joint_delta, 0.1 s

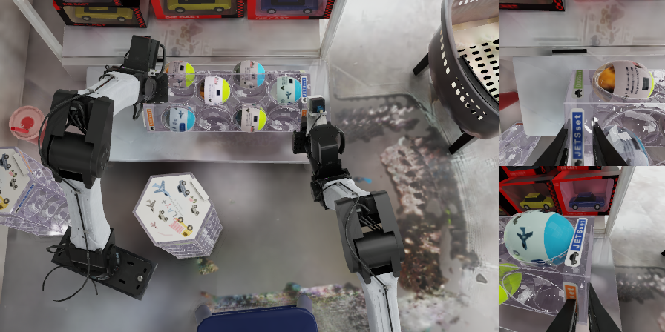R joints 35 151 82 37 1 6, 496 33 223, 70 48 -53, 51 -85 -9, 15. L joints 11 121 65 -18 -4 -12, 407 397 255, 28 12 -95, 38 -92 0, 29. Camera 49 -3 1544, 21 9 -97, 38 -92 0

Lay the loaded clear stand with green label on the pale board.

R503514511516514503485 L499510498527501509489
